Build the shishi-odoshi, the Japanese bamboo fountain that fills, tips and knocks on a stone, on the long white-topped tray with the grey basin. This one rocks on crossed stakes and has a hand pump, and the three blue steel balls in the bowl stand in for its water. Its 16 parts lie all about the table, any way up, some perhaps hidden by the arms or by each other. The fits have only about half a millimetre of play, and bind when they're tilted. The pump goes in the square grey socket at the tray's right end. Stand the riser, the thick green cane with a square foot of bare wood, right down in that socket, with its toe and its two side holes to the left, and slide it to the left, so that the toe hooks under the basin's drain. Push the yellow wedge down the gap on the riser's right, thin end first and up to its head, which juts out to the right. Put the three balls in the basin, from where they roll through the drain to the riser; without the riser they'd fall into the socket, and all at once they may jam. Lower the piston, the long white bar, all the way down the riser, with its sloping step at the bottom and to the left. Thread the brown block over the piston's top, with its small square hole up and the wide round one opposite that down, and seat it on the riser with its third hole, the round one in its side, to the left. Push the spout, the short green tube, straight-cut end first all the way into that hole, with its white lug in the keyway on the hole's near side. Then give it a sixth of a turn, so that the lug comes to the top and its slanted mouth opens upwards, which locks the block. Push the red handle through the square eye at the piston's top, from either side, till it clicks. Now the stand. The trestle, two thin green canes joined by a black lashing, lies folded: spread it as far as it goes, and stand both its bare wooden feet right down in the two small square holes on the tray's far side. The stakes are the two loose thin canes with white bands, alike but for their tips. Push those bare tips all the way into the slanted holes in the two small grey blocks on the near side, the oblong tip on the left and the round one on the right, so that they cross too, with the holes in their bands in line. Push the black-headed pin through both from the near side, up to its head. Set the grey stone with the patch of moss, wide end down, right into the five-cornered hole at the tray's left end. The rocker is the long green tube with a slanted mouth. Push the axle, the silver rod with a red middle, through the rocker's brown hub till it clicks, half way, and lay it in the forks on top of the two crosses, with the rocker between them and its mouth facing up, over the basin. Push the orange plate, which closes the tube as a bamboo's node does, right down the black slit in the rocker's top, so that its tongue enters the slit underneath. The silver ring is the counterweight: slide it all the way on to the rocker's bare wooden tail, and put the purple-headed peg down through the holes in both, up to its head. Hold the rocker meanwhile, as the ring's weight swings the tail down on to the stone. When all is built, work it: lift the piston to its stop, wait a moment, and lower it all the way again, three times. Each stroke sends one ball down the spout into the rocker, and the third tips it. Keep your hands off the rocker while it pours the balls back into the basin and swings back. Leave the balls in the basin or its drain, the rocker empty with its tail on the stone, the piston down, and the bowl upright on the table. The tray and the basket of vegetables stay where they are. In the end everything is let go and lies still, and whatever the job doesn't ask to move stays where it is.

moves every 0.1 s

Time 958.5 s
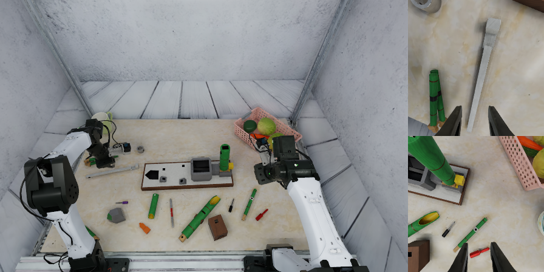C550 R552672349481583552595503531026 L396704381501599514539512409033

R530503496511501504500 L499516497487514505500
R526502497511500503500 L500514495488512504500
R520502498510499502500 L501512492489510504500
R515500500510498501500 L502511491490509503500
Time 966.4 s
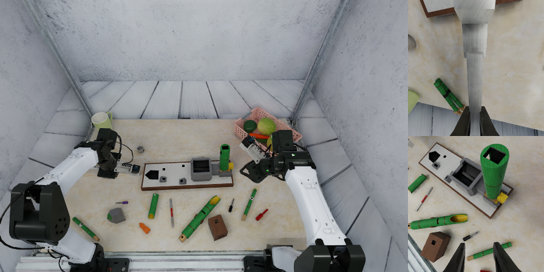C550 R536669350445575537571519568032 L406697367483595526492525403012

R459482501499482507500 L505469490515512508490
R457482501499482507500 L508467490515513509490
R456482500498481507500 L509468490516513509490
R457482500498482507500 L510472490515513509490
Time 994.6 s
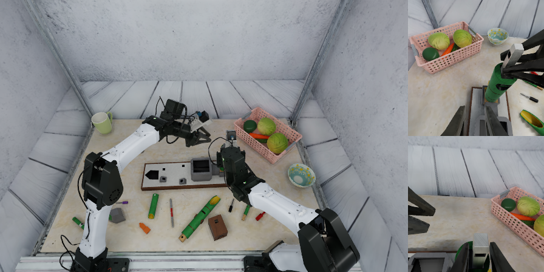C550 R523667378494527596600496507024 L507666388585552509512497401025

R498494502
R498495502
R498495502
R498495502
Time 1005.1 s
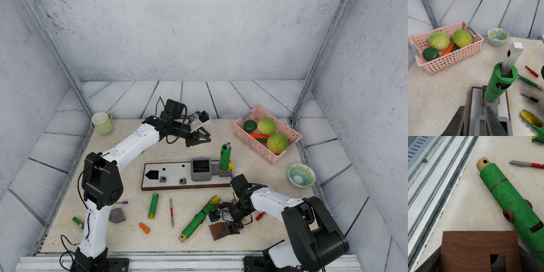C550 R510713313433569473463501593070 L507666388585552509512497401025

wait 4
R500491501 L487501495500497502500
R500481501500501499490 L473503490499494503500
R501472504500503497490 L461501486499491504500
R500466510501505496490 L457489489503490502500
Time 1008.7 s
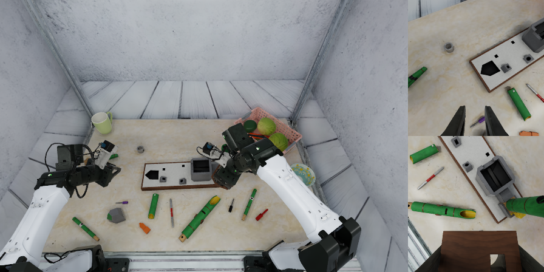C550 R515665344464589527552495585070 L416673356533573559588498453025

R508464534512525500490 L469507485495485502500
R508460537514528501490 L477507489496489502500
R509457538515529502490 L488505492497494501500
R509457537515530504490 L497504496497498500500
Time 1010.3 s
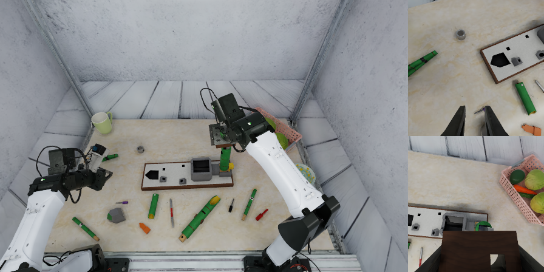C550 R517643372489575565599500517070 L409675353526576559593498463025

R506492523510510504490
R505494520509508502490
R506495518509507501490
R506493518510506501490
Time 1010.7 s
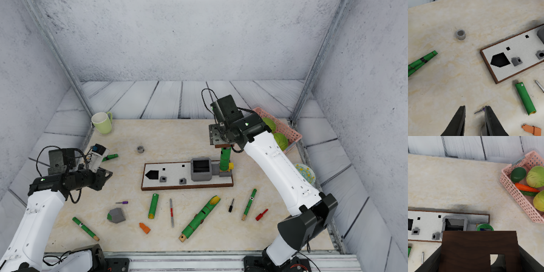C550 R517647373490575565599501513070 L409675353526576559593498463025

R507492518510506501490
R507488517510506501490
R508484515510506502490
R508484513510505501490
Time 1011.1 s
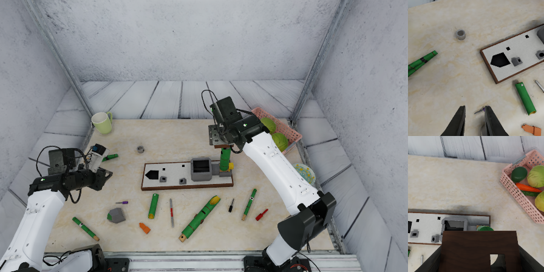C550 R517648375490575566599502512070 L409675353526576559593498463025

R508484513510505501490
R508484511509505500490
R508484509508505500490
R507484508508504500490
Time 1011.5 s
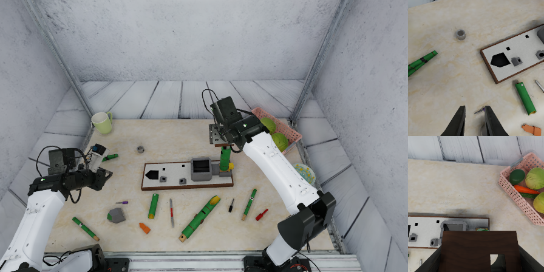C550 R518648376492573568599502510070 L409675353526576559593498463025

R506485507507503501490
R503488504506502501490
R502491502504501501490
R500496500
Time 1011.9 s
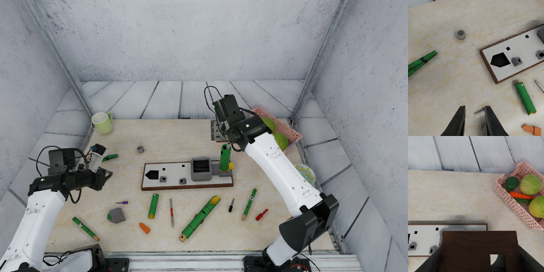C550 R519644378493568573600502508070 L409675353526576559593498463025

hold
R499503499
R499504499
R499503499
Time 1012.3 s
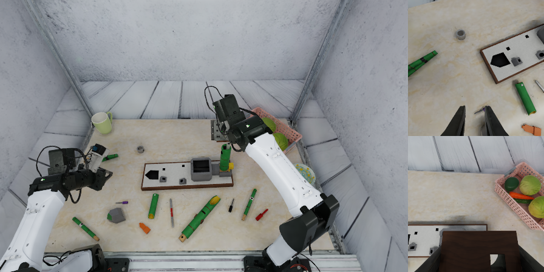C550 R519644378493568573600502508070 L409675353526576559593498463025

R499502499
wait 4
R498502499500499499490
R499504499501499497490
R499510499
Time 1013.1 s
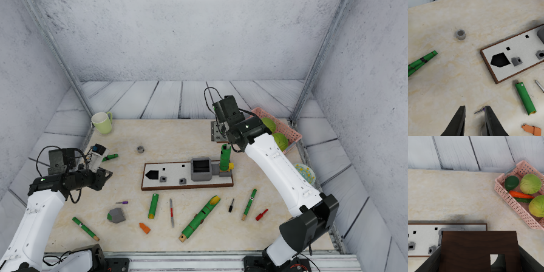C550 R519646378494569572600501508070 L409675353526576559593498463025

R499512500
R499514500
R498512502503500499490
R498510502504500500490
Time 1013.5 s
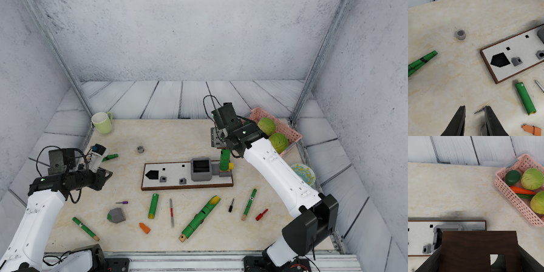C550 R519653377495570571600499508070 L409675353526576559593498463025

R498506503504500500490
R498500503504500500490
R498498503504500500490
R499499503504500500490
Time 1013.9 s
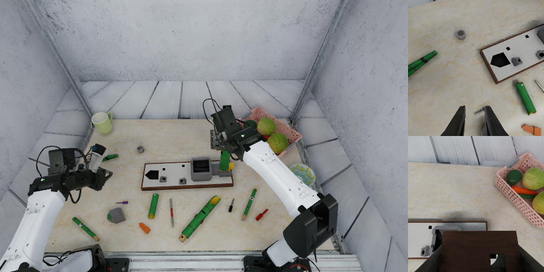C550 R519655377495569572600500508070 L409675353526576559593498463025

R499503502
R499504501
R499504502
hold
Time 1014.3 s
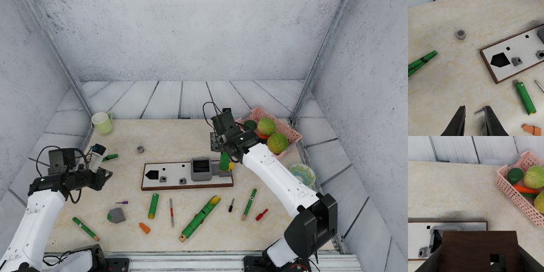C550 R519659377495569572600500507070 L409675353526576559593498463025

R499497501
R499494501
R499494501
R499495500
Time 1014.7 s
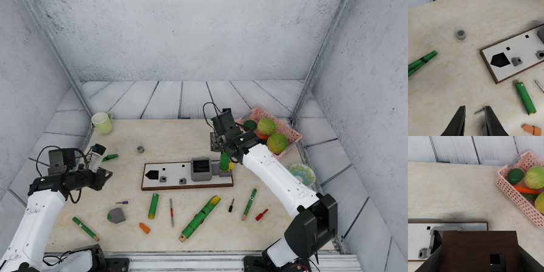C550 R519659378495569572600500507070 L409675353526576559593498463025

R500495500
R500496500
R500497500
hold
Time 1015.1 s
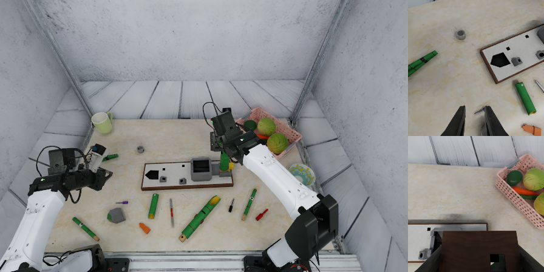C550 R519657377495568573600500507070 L409675353526576559593498463025

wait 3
R500501501
R500503501499500501490
R500503501
R501503501
R500504501
R500505501
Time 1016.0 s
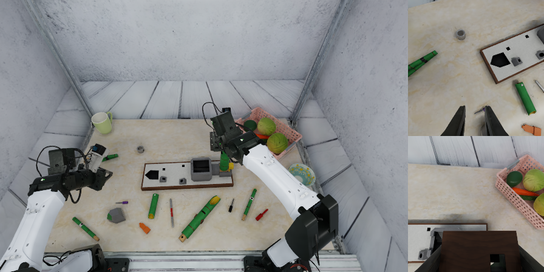C550 R519657378495567574600499508070 L409675353526576559593498463025

R500507500
R500509500
R500509500
R500507500
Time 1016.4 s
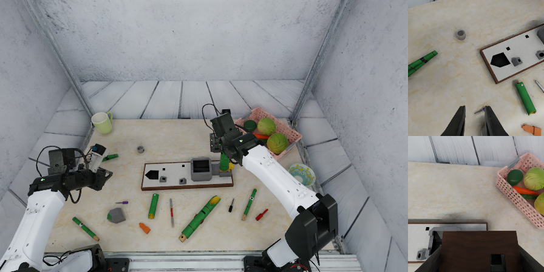C550 R519659378495568573600499508070 L409675353526576559593498463025

R500504501
R500503500
R500502500
R499503499
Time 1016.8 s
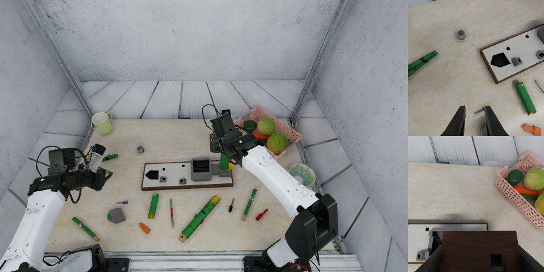C550 R519660378495568573600499508070 L409675353526576559593498463025

R500504499
R500504499
R500503499
hold
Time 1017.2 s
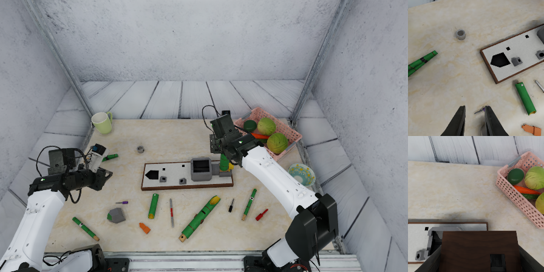C550 R519661378495568573600499508070 L409675353526576559593498463025

hold
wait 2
R499503499497499501490
R499506499496499501490
R500510499495499501490
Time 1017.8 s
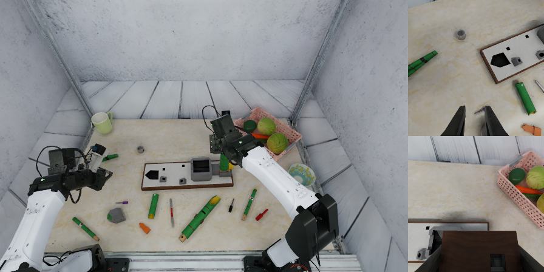C550 R519661377494568573600500508070 L409675353526576559593498463025

R501513499494500500490
R501516499495500499490
R500518499495500499490
R500521499495500499490
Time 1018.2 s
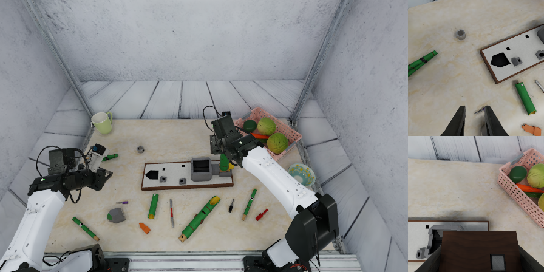C550 R519662377494569572600500508070 L409675353526576559593498463025

R500522499496500499490
R500524499496500500490
R500524499496500500490
R499521499497500500490
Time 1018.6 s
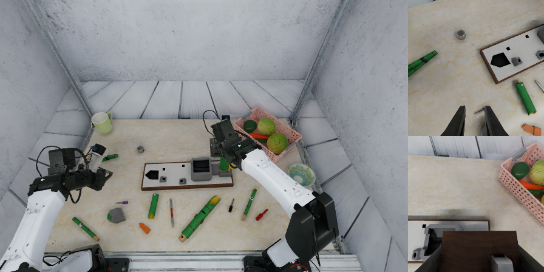C550 R519667377494570572600500508070 L409675353526576559593498463025

R500520499497500500490
R500519499497500500490
R500518498497500500490
R500517497496500499490
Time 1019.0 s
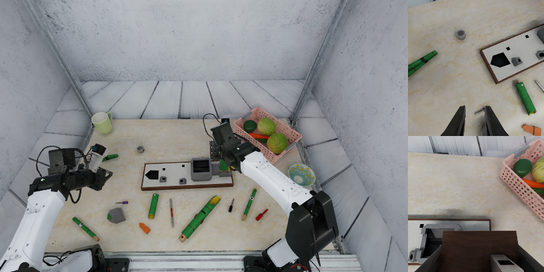C550 R519671377494570572600500509070 L409675353526576559593498463025

R500516496495500499490
R500515496494500499490
R501516496494500499490
R501516495494500499490
R501516495494500498490
R501509498496500499490
R500502500498500500490
R500502500
R500502499
R500502499
R500502499
R500502499
R500502499
R500502500
R500502500
R500502500
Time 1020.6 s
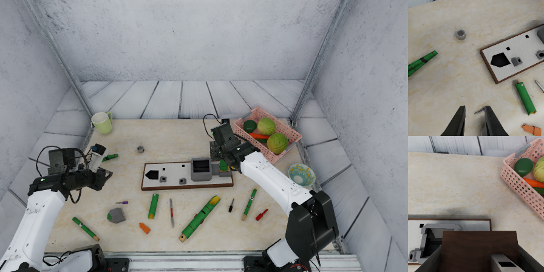C550 R519671377493570571600501509070 L409675353526576559593498463025

R500502500
R500502500
R500502500
R500502499
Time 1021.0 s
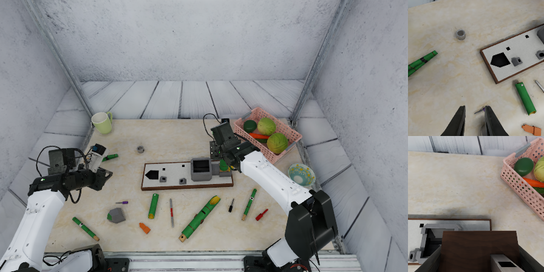C550 R519671378493570571600500509070 L409675353526576559593498463025

R501502499
R500502499
R500502499500501500514
R500502499500501500514
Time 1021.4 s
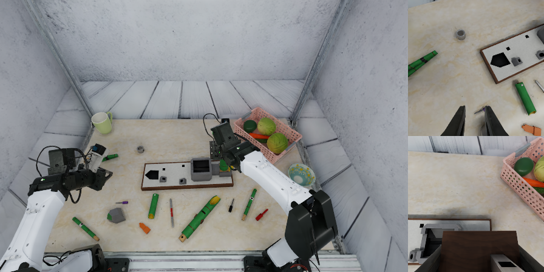C550 R519671377494571571600500508076 L409675353526576559593498463025

R501502499500500500513
hold
hold
hold
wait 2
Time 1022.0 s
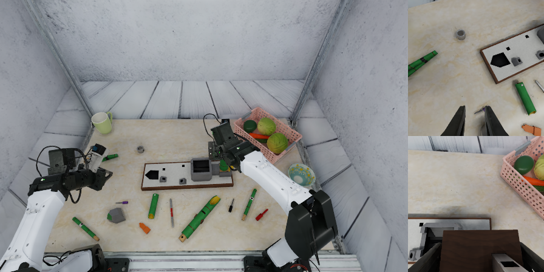C550 R519672377494571570600501508082 L409675353526576559593498463025

hold
hold
hold
hold
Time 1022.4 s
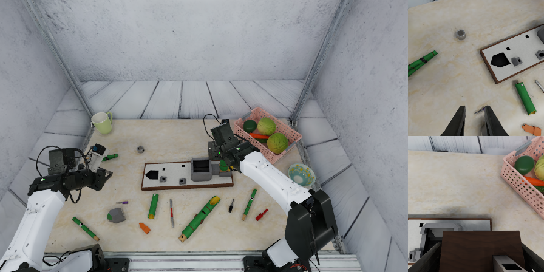C550 R519672377493571571600501508082 L409675353526576559593498463025

hold
hold
R500492493 L508508495497497501521
R500485487 L516516490494494501521
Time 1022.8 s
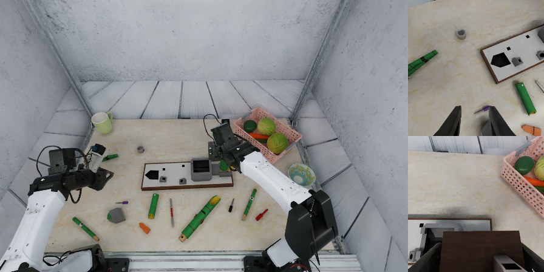C550 R519672377493570571600501508082 L409675353525576559593498464035

R500480482 L523525484491490501511
R501478480 L525533479489487502500
R501479482 L519533480490484502500
R502481487 L517533481492483503500
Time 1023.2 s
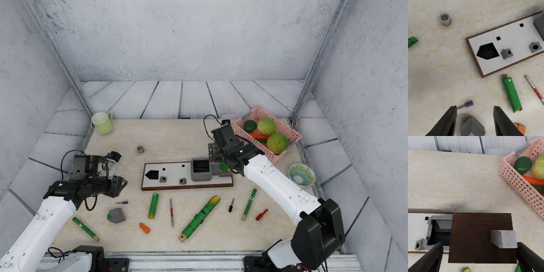C550 R519667372492570570599501510082 L421683347522582552595495468045

R502484491 L516532482495482504500
R502486493 L518532482497483504500
R502489495 L508523489499485504500
R502489497 L507522490502484503500
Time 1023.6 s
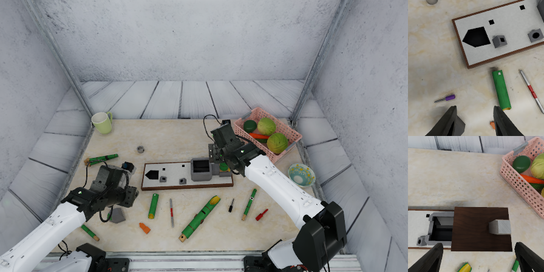C550 R519666370492571570599500510082 L430691341517586549596496473045

R501489498 L510523490505485503500
R501489499 L518530484505487503500
R500489500 L509522490505488502500
R502489499501501501500 L508521493508486501500
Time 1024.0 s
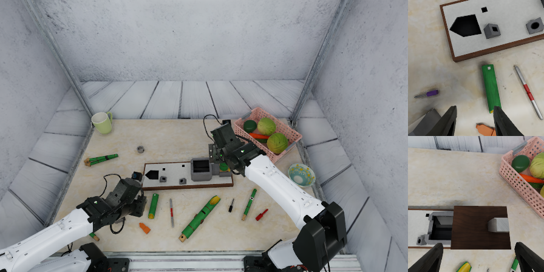C550 R519665370493571570600500510082 L437699336511584552598499481045

R503491499 L510522493511486500500
R505495498 L516527488512488500500
R516498493497497499500 L515527488514488499500
R525500488495494498500 L515523492516487496500
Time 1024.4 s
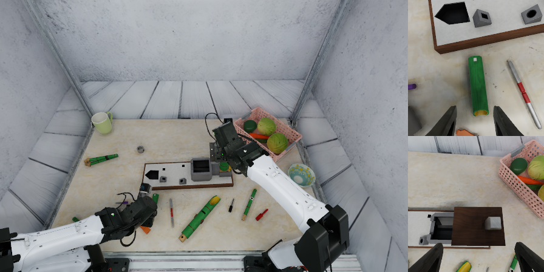C550 R521662369492570571600501509082 L445708331509580559599501484045

R536502483494492497500 L507513498514488496500
R538506478493489497500 L499504504511489496500
R536513475491487496500 L493496508508490497500
R534515476490486496500 L490498505506493500500
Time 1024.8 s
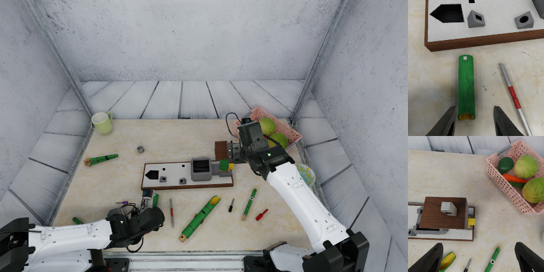C550 R536659364491571569599500512082 L449710330509575566599496490045

R533516476490486497500 L489501502504495503500
R523516480491487498500 L489502501503497503500
R514516482492488499500 L489503500502498504500
R507515485493489499500 L492504499501499503500
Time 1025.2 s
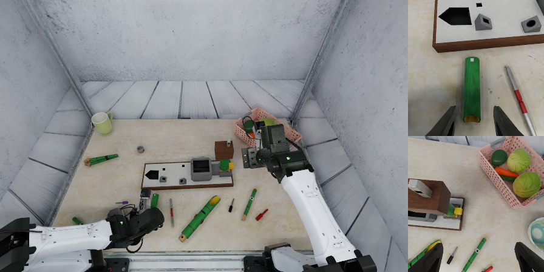C550 R546659360489574566598499518082 L446710331506573568600497494045

R502515489494491500500 L496501499
R500513492495493500500
R502515492495494501500
R507517491496495501500
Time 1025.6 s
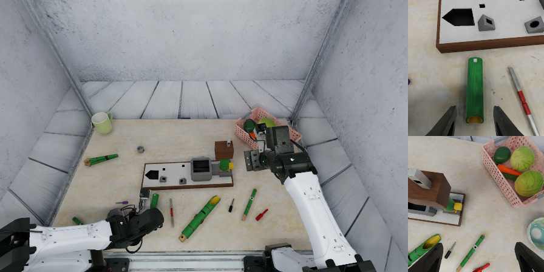C550 R548660358487576564598499521082 L446710331505573569600498495045

R519522486496496501500
R526524482497495501500
R521521485498495502500
R519521486500494502500
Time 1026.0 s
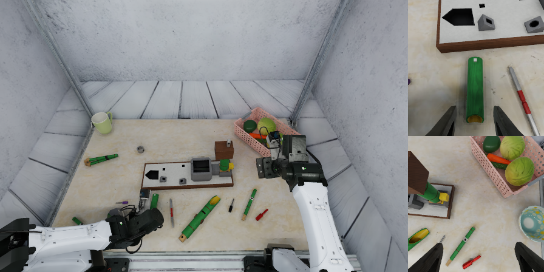C550 R559665353489576564598499518082 L445710331505573569600498494045

R516520488501493503500
R518520489501494503500
R514516492502494502500
R504511497502493502500
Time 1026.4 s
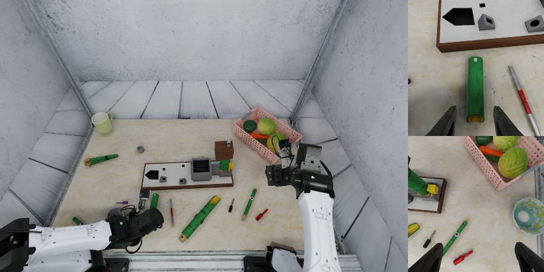C550 R566669349489576564599500517082 L445710331505573568600499494045

R502511498502493502500
R502510498502494502500
R504511497502495503500
R502510497501495503500
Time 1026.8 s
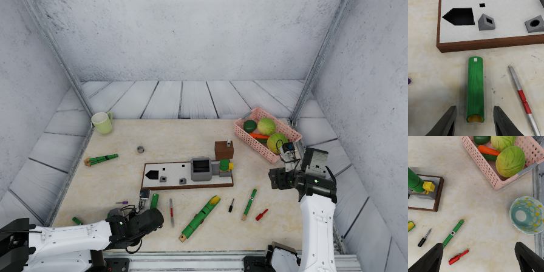C550 R570671347489575566598499517082 L445710331505573568600499494045

R501509498501495503500
R500509499501495502500
R501510498501496502500
R500510498501496503500
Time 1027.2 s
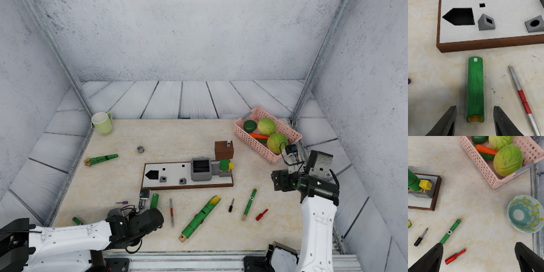C550 R572672346489574566598499517082 L445710331505573568600499494045

R498509499501496503500
R496507501501495503500
R494507501500495503500
R495506501500496503500
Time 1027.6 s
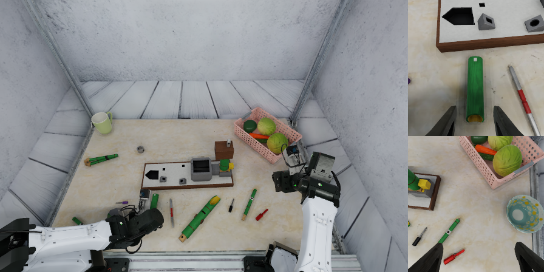C550 R572672346489573567598499518082 L445710331505573568600499494045

R495507501500496503500
R495507501500496503500
R496506501499497503500
R497504501
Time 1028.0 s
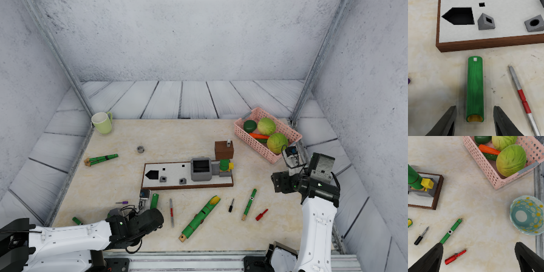C550 R571673346485573567598501521082 L445710331505573568600498494045

R498502501
hold
hold
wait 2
L500507508499500500500
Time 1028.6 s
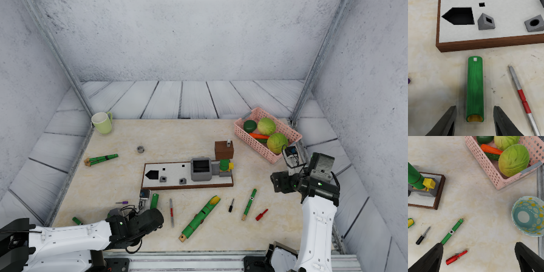C550 R571673346484573566598502521082 L446710331505573568600498494045

L500513514498500500500
L500512514
L502512514
L506509514
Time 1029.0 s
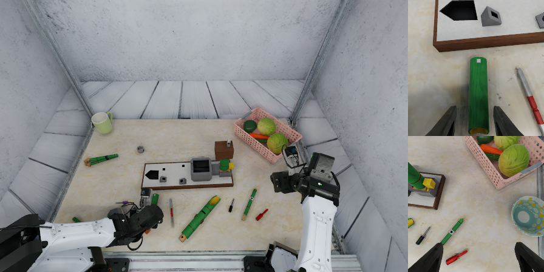C550 R571673346484573566598502521083 L445714334504575566600499495045

L505510515
L505508514
L505505512
L505503510
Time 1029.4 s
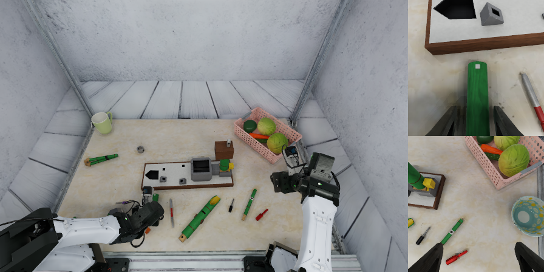C550 R571674346484573566598502521083 L445717337504575566600499494045

L504504510
L502505510
L501506510
L501505508
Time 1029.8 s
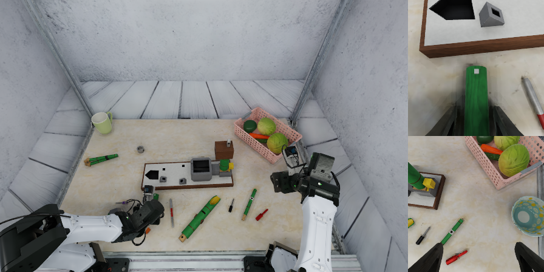C550 R571674346484573566598502521083 L445719338505575566600499494045

L502503507
L502501505
L500501504
L500501504
